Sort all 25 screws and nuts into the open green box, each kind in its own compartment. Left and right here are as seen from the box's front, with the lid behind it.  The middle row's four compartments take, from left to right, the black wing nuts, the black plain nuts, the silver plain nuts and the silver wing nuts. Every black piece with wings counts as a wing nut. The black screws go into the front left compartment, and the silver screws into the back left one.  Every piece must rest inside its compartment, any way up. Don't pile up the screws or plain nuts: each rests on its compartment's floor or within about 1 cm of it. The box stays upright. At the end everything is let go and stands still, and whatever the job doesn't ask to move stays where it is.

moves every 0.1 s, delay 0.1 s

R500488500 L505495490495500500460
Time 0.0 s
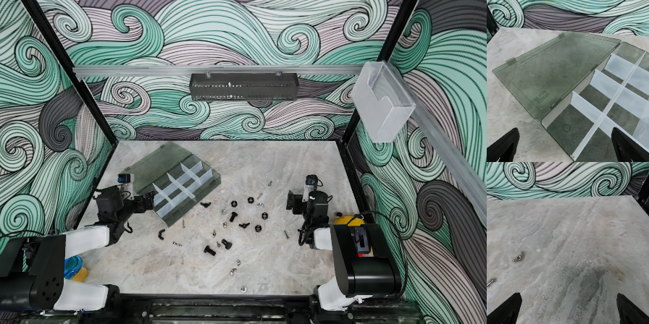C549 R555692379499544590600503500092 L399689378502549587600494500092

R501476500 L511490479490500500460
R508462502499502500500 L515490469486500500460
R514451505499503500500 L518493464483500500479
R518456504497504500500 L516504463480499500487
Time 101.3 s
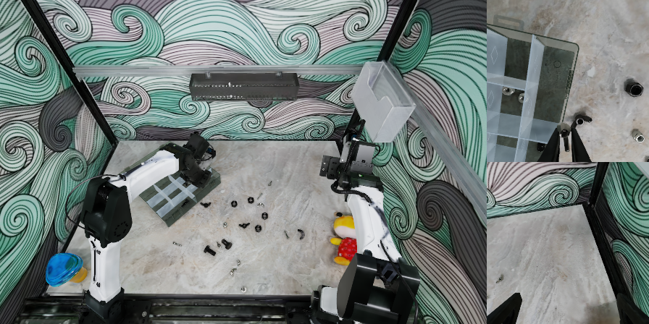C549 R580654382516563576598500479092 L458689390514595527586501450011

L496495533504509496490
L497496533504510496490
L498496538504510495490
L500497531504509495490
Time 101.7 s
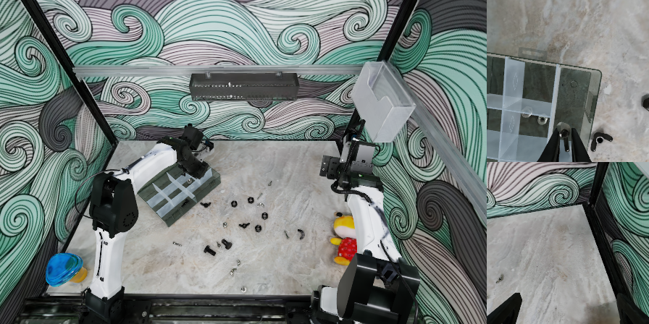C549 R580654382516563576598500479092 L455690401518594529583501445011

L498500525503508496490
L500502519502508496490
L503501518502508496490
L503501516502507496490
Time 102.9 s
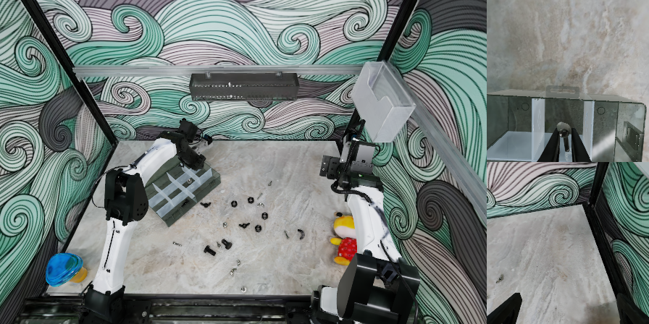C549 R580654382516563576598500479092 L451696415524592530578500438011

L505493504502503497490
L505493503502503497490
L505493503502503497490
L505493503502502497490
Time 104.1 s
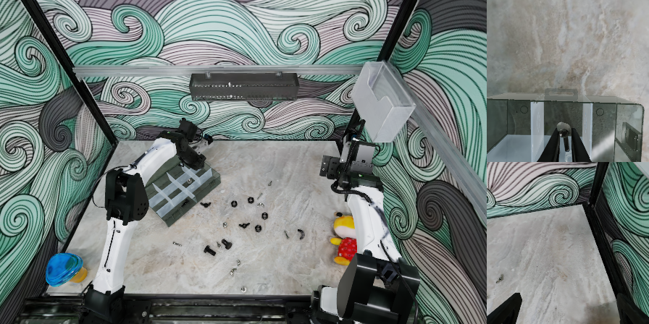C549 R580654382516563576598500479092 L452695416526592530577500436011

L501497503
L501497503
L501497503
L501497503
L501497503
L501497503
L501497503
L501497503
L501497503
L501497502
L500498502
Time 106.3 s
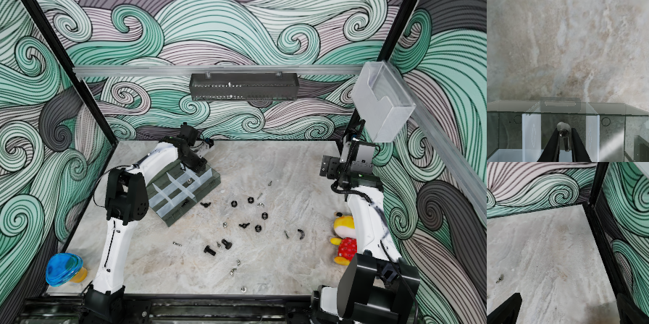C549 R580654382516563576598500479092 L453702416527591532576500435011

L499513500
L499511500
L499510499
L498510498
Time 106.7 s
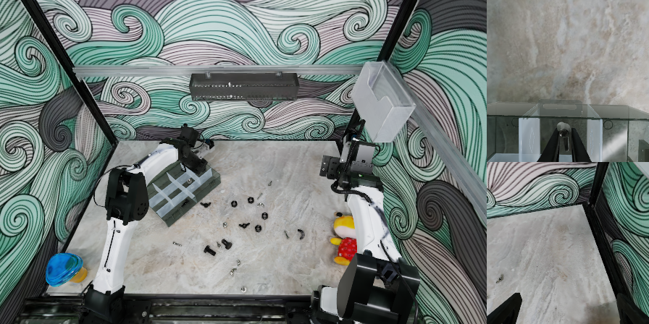C549 R580654382516563576598500479092 L453703417527591532576500435011

L498510498
L498510498
L498509498
L498509498
L498509498
L498509498
L498509498
L498508498
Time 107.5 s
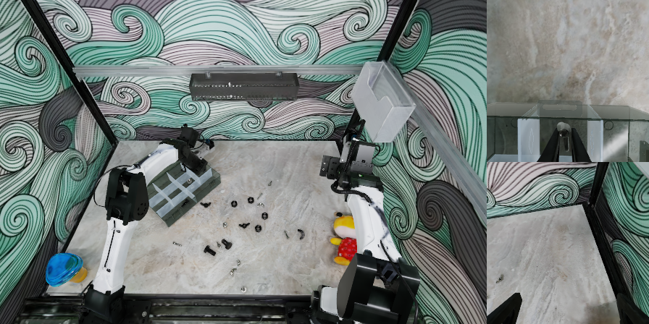C549 R580654382516563576598500479092 L453704417527591532576500435011

L499506499
L499503500
hold
hold
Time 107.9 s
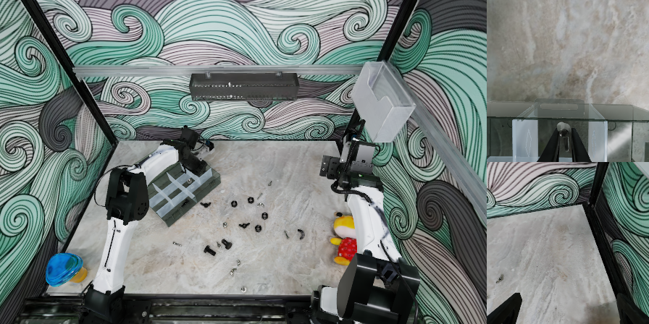C549 R580654382516563576598500479092 L453705416527591531576500435011

hold
L500500500500500499514
L500500500500500499508
L501500500500500500506
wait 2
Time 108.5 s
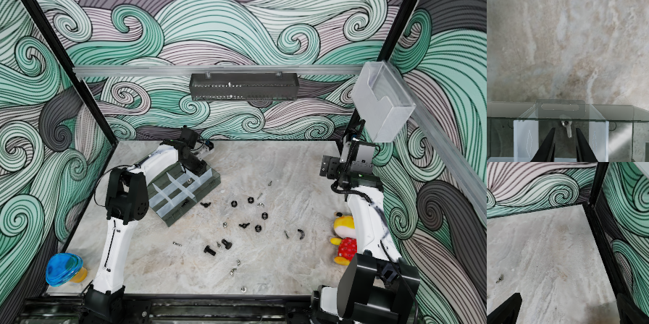C549 R580654382516563576598500479092 L452705417527591531576499435019

hold
hold
L500488499
L500475500501500500500
L500455500502499499500
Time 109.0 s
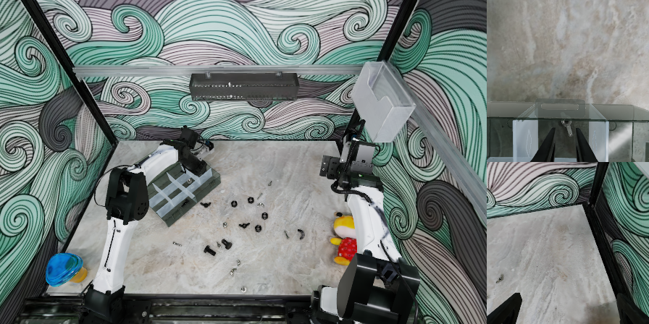C549 R580654382516563576598500479092 L452705416527591531576499435019

L500437500503499499500
L504434482503501498500
L508437463503502498500
L509452449501503498514
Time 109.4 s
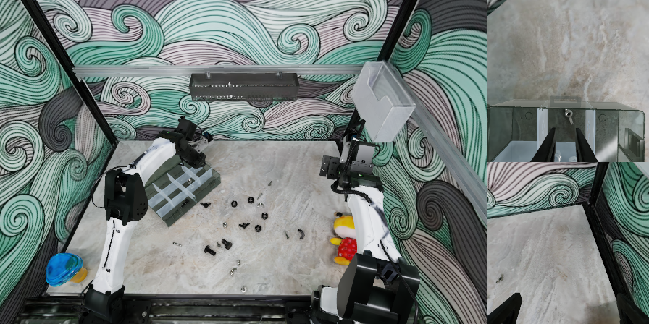C549 R580654382516563576598500479092 L452693416527590533576500435019

L515458449503504497514
L519464456505504496508
L518470460506503496500
L517471462507503495500
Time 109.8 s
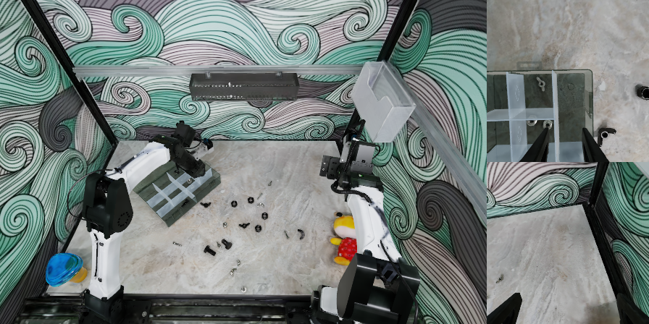C549 R580654382516563576598500479092 L455686397529591528572499431032

L516471463507503495500
L516473463508502495500
L517476463508502494500
L516481462507502495500
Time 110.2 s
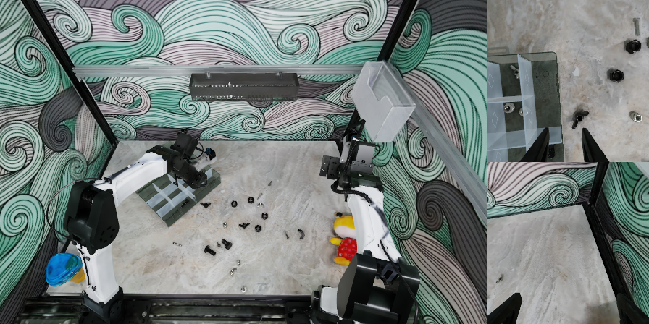C549 R580654382516563576598500479092 L459684383532590528569499427032

L515486463507502495500
L515489464507502495500
L514493465507501495500
L514494466507501495500
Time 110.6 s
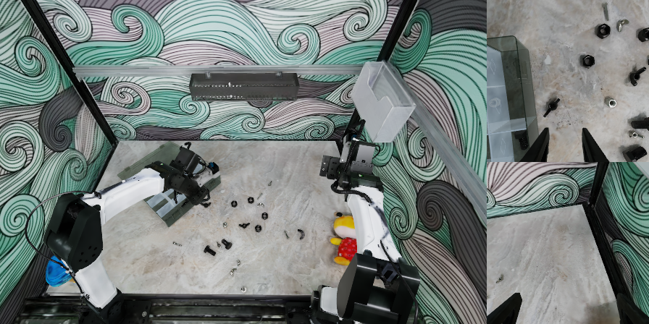C549 R580654382516563576598500479092 L463687368535590527565498424032

L514496467507500495500
L514496468507500495500
L515501471508500495500
L516505475508500495500
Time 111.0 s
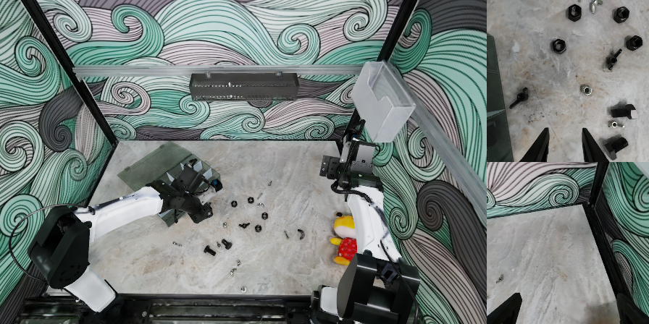C549 R580654382516563576598500479092 L467691356537589526562498421032

L515507480507499495500
L512499491507498495500
L511497503507497494500
L511497511507496494500
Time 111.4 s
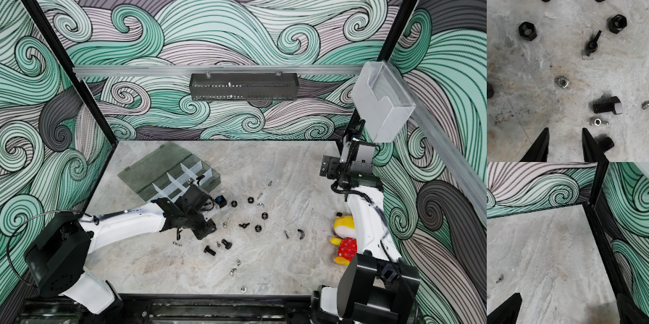C549 R580654382516563576598500479092 L470697347539588526559498419032

L510502511506497495500
L508507509504498497500
L507509506503498498500
L506506505503498499500
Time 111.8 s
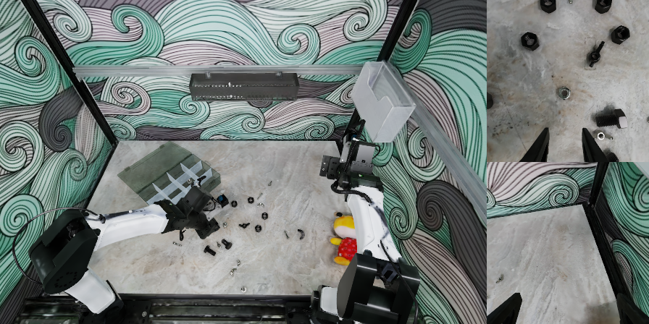C549 R580654382516563576598500479092 L472700350541587529560498420032

L506503505503498498500
L506503504503498498500
L505504504503498498500
L504504503
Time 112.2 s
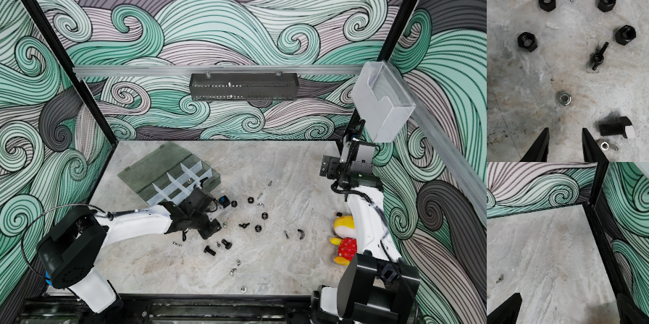C549 R580654382516563576598500479092 L473702351541586529560498420032

L503501503
L503498502
L503496502
L502497501
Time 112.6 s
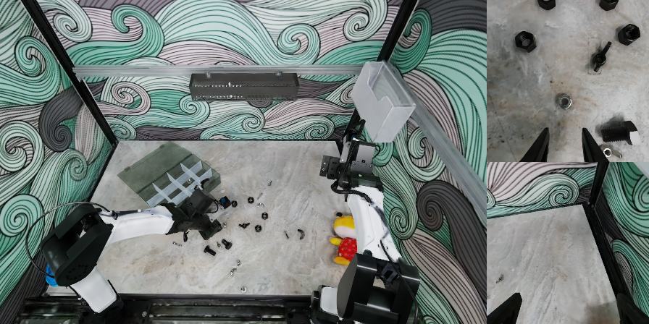C549 R580654382516563576598500479092 L474704351542586530560499420032

L501497501
L501497500
L501497500
L501497500
L501497500
L501497500
L501497501
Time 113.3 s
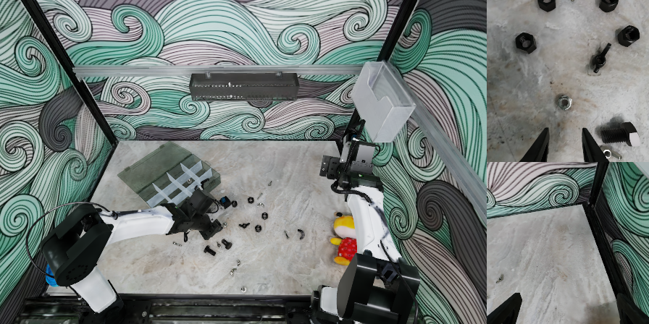C549 R580654382516563576598500479092 L474704351542586530560499420032

L500497501
L500496502
L500496501
L500496501
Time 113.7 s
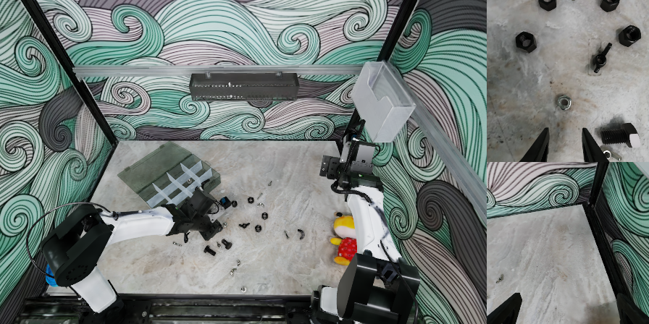C549 R580654382516563576598500479092 L474704351541586531561499421032

L500496501
L500496501
L500496501
L501496501
L501496501
L501496501
L501496501
L501496501
L501496501
L501496501
L504503504
L507509507500501500500
L509514508
L510518508
L510516508
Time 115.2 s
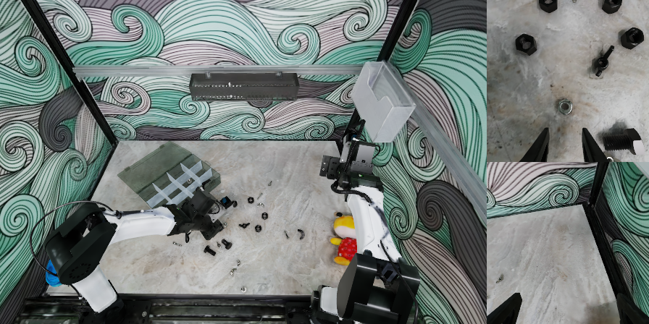C549 R580654382516563576598500479092 L475706352541585531561499421032

L510511509
L511508509
L510509508501502499500
L510510508
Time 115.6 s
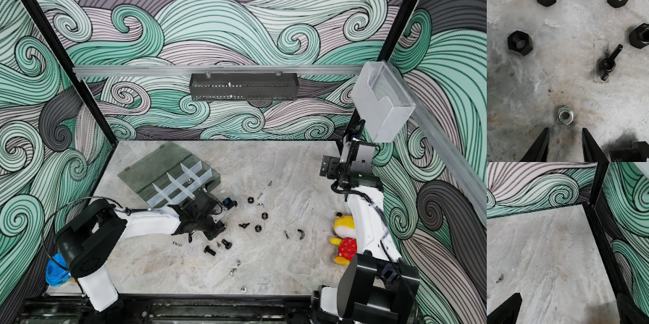C549 R580654382516563576598500479092 L477709353541586531561499421032

L509510507
L508508506
L506505505
L505504504
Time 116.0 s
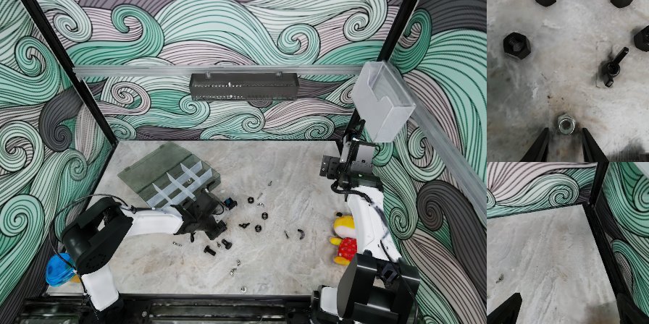C549 R580654382516563576598500479092 L478711354542585531561499421032

L505504504
L504504503
L504504503
L504504503
L504504503
L504504503
L504504503
L503504502
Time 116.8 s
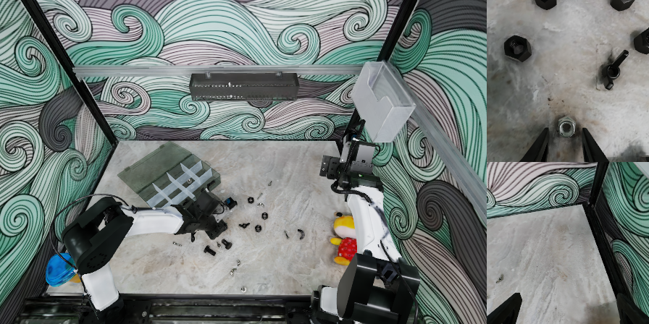C549 R580654382516563576598500479092 L478711355542585532561499421032

L502504501
L501502500
hold
hold
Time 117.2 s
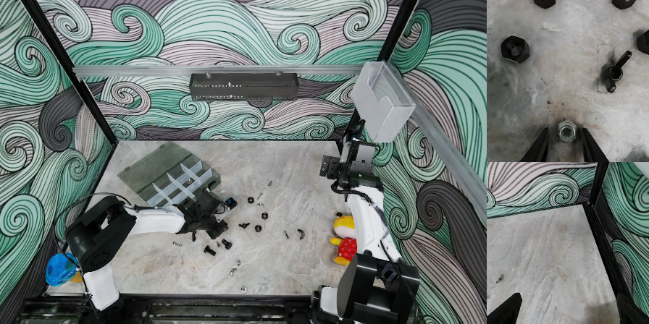C549 R580654382516563576598500479092 L479712355542585531561500421032

L501500500500501500468
L501501500500501500468
L501501500500501500484
L501501500500501500484
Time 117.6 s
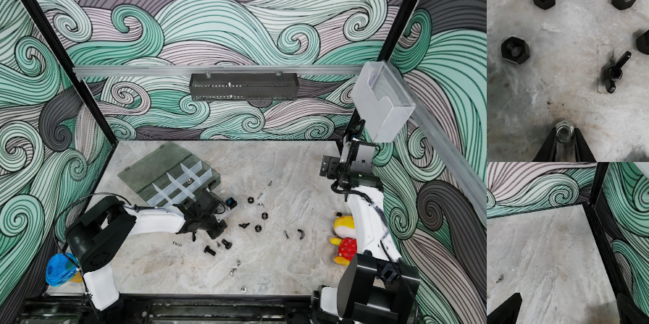C549 R580654382516563576598500479092 L479712355542585531561500420017

L501501500500500500484
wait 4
L500487500
L500474500
L488458510499497504490
L476445520498494508490
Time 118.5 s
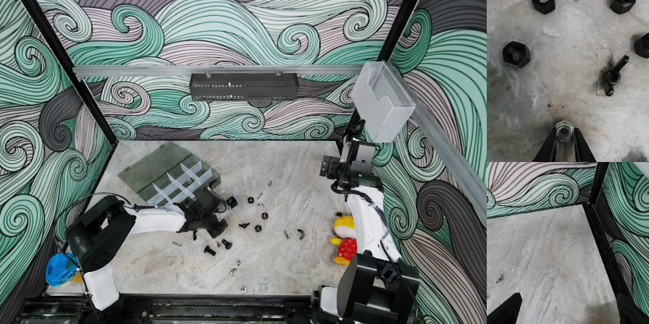C549 R580654382516563576598500479092 L479710356541586531560500420017

L466448526497492511490
L457461526496491513490
L451478519493491516490
L459491506492494515490
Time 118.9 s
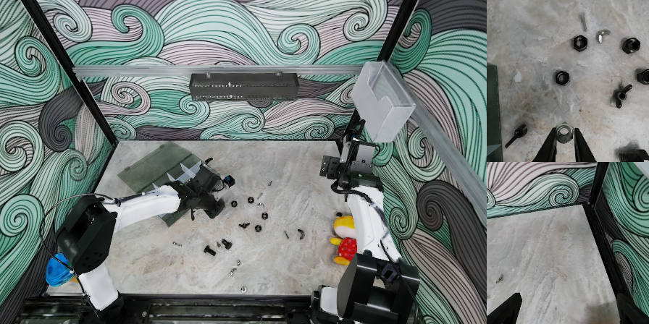C549 R580654382516563576598500479092 L475693367535587535566504425017

L461493508492495515490
L460496512492494516490
L456496518491493517490
L461497513493493514490
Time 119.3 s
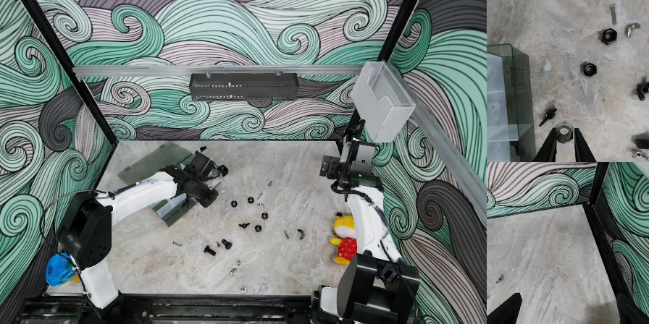C549 R580654382516563576598500479092 L467688374523591534570509429017

L460499513492494514490
L459502513491494515490
L456502519491493516490
L460503514492493514490
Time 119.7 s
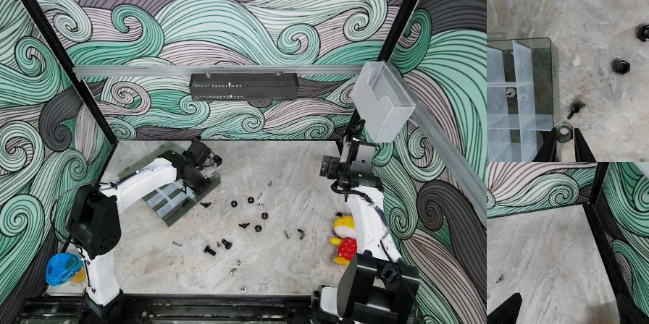C549 R580654382516563576598500479092 L459685383512594532573514434017

L459505511492494515490
L459508512491494515490
L458509516491494516490
L461509512491494514490
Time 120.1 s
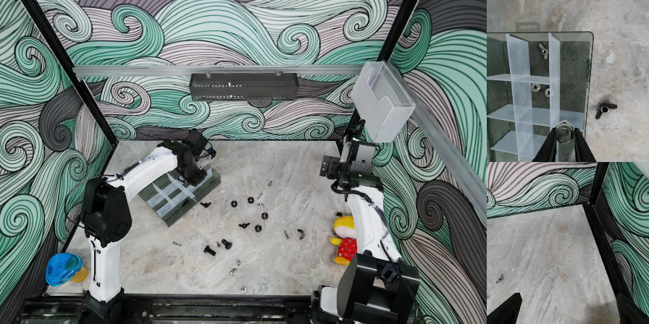C549 R580654382516563576598500479092 L450686391500596530576520438017

L464511506490495513490
L469511501490496511490
L474512500491497510490
L475512498491497509490
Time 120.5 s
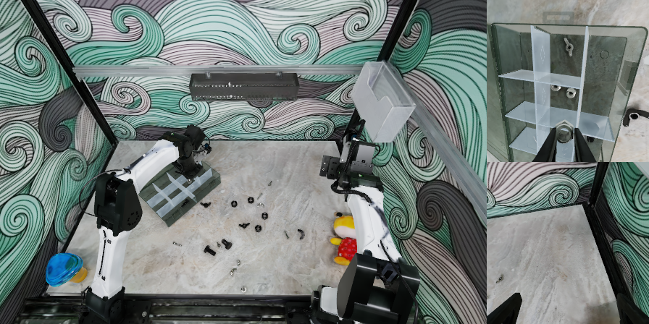C549 R580654382516563576598500479092 L443689398490596525577524441017

L477510497492498508490
L479508497493498508490
L480506496493498507490
L481506497493498507490
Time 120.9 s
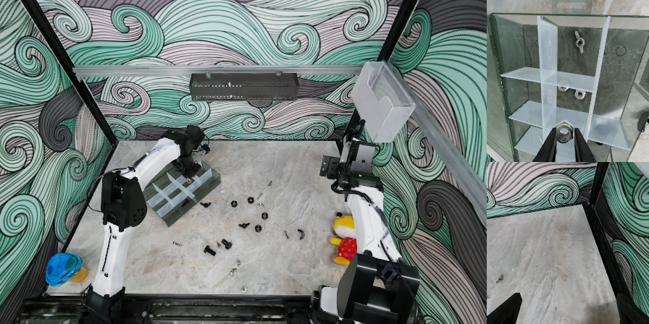C549 R580654382516563576598500479092 L440691400484596522577526441017

L481507496493498506490
L481507495493498506490
L483506493494498505490
L485504492494498505490
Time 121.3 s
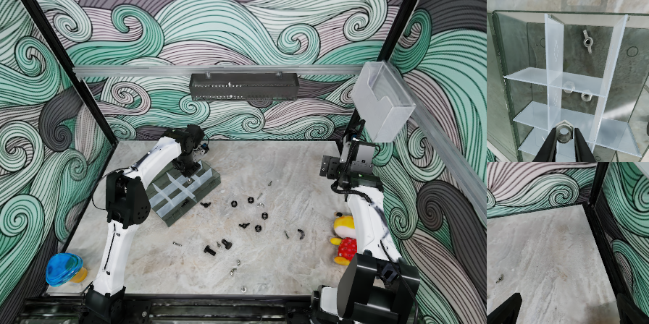C549 R580654382516563576598500479092 L438692402482596520577526442017

L487503491495499504490
L488503492495499504490
L488503492495499504490
L488503492495499504490
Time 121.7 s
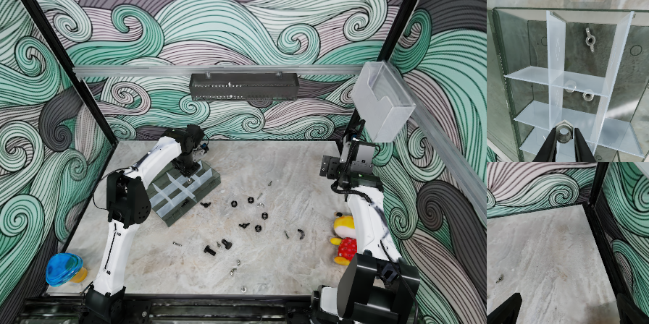C549 R580654382516563576598500479092 L438692402482596520577527442017

L488503492495499504490
L488504492495499503490
L488504492495499503490
L489504492496499503490
L489504492496499503490
L489504492495498503490
L488504492495498503490
L489504492496499503490
L489504492496499503490
L489504492495499503490
L489504492495499503490
L488504492496499503490
L489504492496499503490
L489504492496499503490
L489503492496499503490
L489503492496499503490
L489503492496499503490
L489503492496499503490
L489503492496499503490
L489502493496499503490
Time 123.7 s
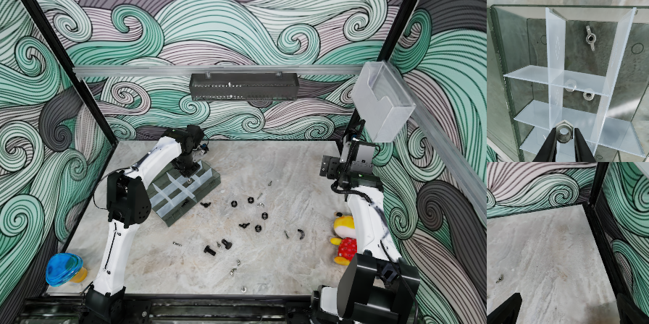C549 R580654382516563576598500479092 L437693401481596519576527441017

L491501494497499502490
L495500495498499502490
L498500496
L499499496
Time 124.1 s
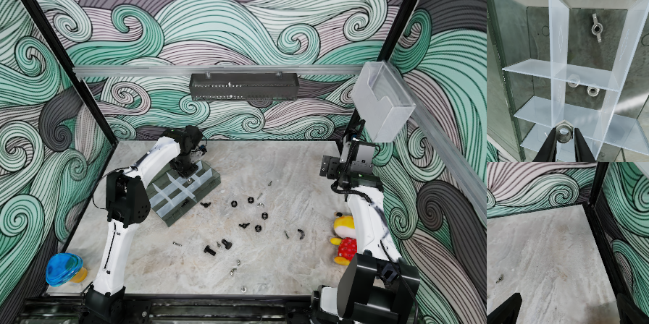C549 R580654382516563576598500479092 L435694401479596517577527442017

L499499497
L499499497
L500499497
L500499497
L500499497
L500499497
L500499497
L500499497
L499509498
L498517498
L498522499
